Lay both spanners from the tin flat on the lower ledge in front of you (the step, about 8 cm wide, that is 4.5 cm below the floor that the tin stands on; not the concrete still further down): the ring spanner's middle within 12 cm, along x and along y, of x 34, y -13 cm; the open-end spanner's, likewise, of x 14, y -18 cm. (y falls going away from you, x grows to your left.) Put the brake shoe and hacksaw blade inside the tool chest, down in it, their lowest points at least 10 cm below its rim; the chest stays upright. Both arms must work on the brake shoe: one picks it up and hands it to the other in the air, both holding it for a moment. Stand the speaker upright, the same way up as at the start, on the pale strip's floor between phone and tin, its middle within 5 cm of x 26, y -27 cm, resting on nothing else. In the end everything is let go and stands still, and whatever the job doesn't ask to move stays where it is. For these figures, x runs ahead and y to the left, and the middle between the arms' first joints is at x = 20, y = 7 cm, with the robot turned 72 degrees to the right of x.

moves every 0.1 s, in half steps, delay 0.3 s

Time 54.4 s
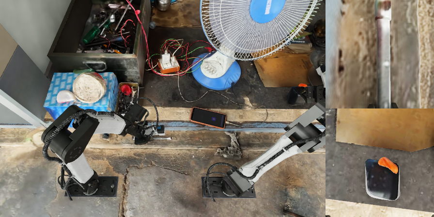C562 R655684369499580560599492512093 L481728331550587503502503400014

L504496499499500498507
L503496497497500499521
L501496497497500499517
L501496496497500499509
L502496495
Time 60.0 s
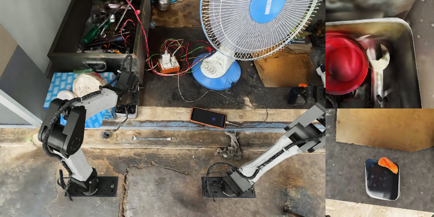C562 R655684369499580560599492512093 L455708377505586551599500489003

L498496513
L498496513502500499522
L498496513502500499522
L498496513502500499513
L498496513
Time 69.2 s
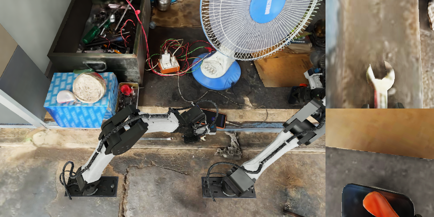C562 R657704380491582557599502513061 L536727332549587500500500400024

R468472475492498509490 L497450499500500500500
R454446465494496508490 L494414500500498500500
R440420455496494508490 L491378503502496499500
R423394465506488498490 L453364505502486506500
R419372485520480485490 L427354516508476504500
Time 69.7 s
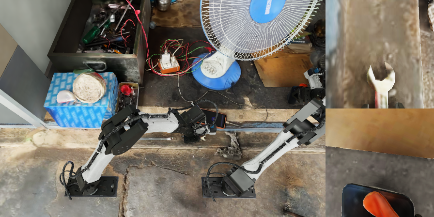C562 R656704379490582556599503513061 L536727332550587500500500400024

R398370486524474479490 L403342525513466494513
R385378484528468478490 L381350528513456487513
R373398474524466479490 L358366519507452489516
R368416467523466481490 L350374511506450492510
R355432459515464488490 L348378506504450492515
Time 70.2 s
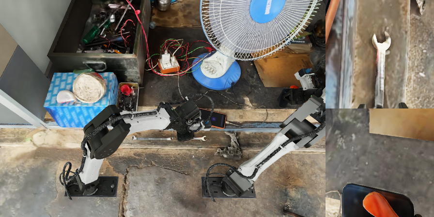C562 R636695370482585550598509519061 L523713331544590505509501400033

R343440450509462495490 L346380502505448490510
R342444459507460496490 L349384499504450488515
R343448463507458496490 L350388494502452487510
R347456474505458496490 L363374490502460480515
R350460482506458498490 L376360483502468474510
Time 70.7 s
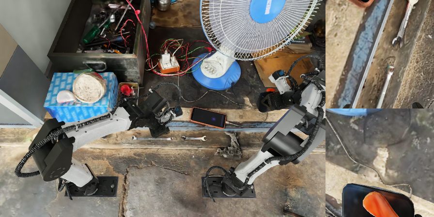C562 R605687360475585547592506539061 L494694333543588520537503407057

R353460502509454497490 L373366476502468476514
R355458516514452497490 L371368474504468480510
R358464542518452496490 L371374476505468484515
R358472561520452497490 L373382474507470485510
R353474559521452499490 L406410471504480488508
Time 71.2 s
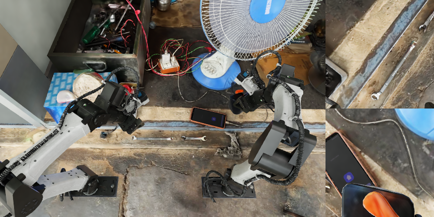C562 R571683357463586536576505565061 L466675334543583535563500422079

R349476560522452501490 L437432469501490491500
R344478549520454504490 L476456479502498495500
R338478541519454506490 L491472492508500497500
R340482534518456509490 L499476496510500499500
R341486531517458511490 L501474497510500499500
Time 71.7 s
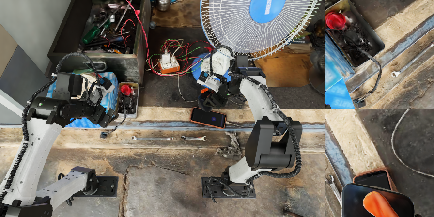C562 R538684360453586521546504589061 L443662335537582544579497439093

R367504524515464512490 L501472496510500499500
R388520519513468513490 L501472496510500499500
R429534520513480513490 L499472496510500499500
R455540522513486513490 L499472496510500499500
R480534528513494514490 L499472496512500498500
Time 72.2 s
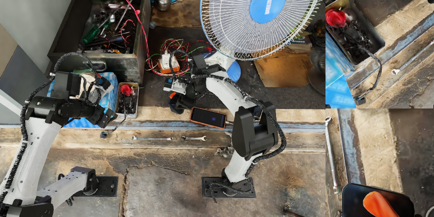C562 R507689358449586505517504599061 L443662335537583543579497439093

R491528535513498513490 L499470496512500498500
R490518539515498514490 L499470496512500498500
R486512541516498516490 L501470496512500498500
R485510537515496514490 L501470496512500498500
R486512534515496514490 L501470496512500498500
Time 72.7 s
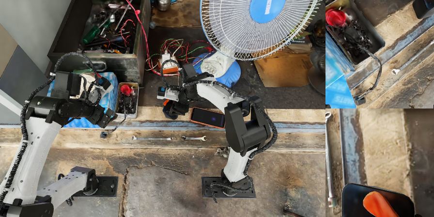C562 R502700356449586502511504599061 L443662335537583543579497439093

R486506532513496513490 L499470496512500498500
R487500530513496513490 L499470496512500498500
R493502522508496510490 L499472496512500498500
R496506514503498508490 L501472496512500498500
R497506516504498507490 L501472496512500498500
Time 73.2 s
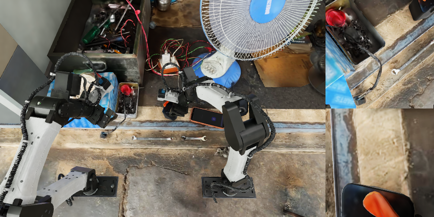C562 R502704358447585504512502599061 L443662335537583543579497439093

R497506516504498505490 L501472496512500498500
R497506516504498505490 L499472496512500498500
R497506516504496505490 L499472496512500498500
R497506516504496505490 L499474496509500497500
R497504516504496505490 L501476497508500497500
R497504516504498505490 L501476497508500497500
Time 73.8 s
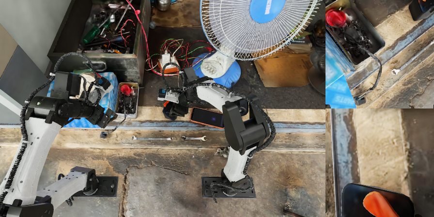C562 R502704358447584504512503599061 L443662335537582543579497439093

R497504516504498505490 L501476497508500497500
R497506516504498505490 L501476497508500497500
R497506516504498505490 L501476497508500497500
R497506516504498505490 L501478497508500497500
R497506516504498505490 L501482497508500497500
R497506516504498505490 L501490497
R496504514504496505490 L500496500
R494504513504496505490
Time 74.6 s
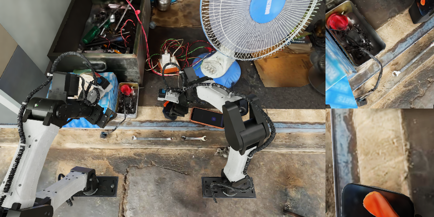C562 R502704358447584504512503599061 L443659335537581546579499439093

R494504513504496505490
R494504513506496504490
R494504513506496504490
R491504511506496504490
R493504511506496504490
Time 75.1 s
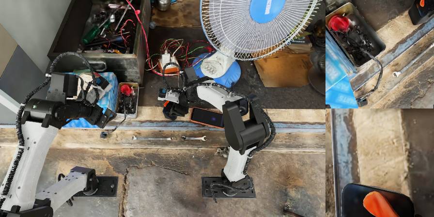C562 R502704358446584504512503599061 L442659334537580547579499439093

R493504511506496504490
R494504513506496504490
R494504513505496502490
R494504513505496502533
R494504513505496502533
R495502510505496502522
R498494505
R499490503
R499492498
R501492497
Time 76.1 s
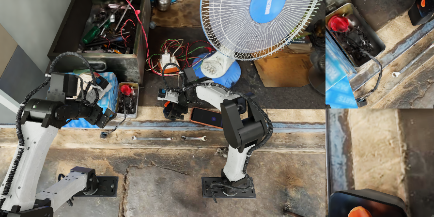C562 R501706359445584505511502599092 L443659334538580547579499439093

R507468496501496504500
R515442495502496506500
R522416490501494508500
R532388489501496510500
R542364488505498509500
R550358481504500507500
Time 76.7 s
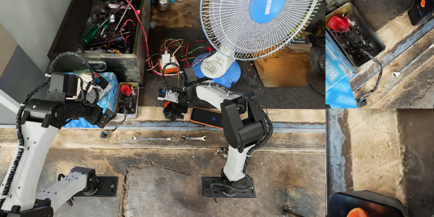C562 R501705359445583504510502599092 L443659334538580547579498439093

R576388457497512497500
R599422437485524488500
R620436419485536486500
R636444409486546484500
R638444404487554487500
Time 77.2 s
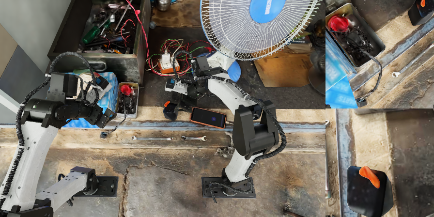C562 R510688360442581509515499599092 L443659334538580547579499439093

R635442405491558492500
R609446412491548499500
R584454418491538503500
R553462438491524505500
R531468449493516504500
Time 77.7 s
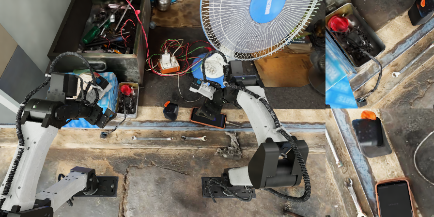C562 R535677348451583525543499590092 L443659334538580547579499439093

R511478471497506503500
R501482489
R497484492
R497484491
R496482489
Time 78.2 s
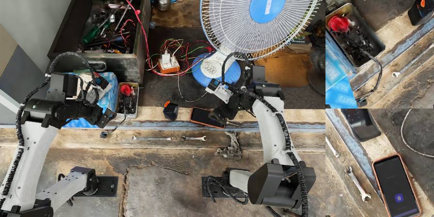C562 R545673343454583531556500583092 L443659334538580547579499439093

R496482489
R496482489
R498482488
R498482488
R498482488
R496482489
R496482489
R497482491
R497482491
R497482491
R497482492
R499482492
R497484492
R497484492
R497486492
R499486492
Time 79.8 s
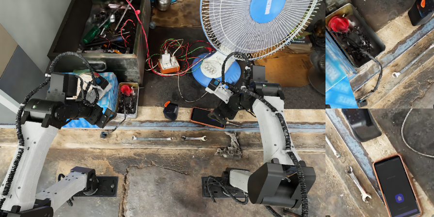C562 R545673343454583531556500583093 L443659335538580547579499439093

R499486492
R497486492
R497484492
R497486492
R499486492
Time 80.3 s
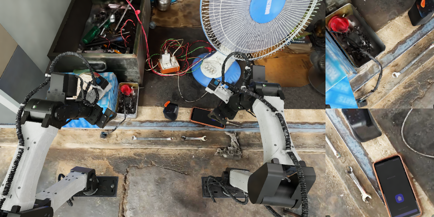C562 R545673343454583531556501583093 L443659335538580547579499439093

R499484492
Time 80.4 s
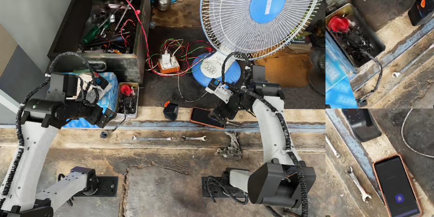C562 R545673343454583531556501583093 L443659335538580547579499439093

done
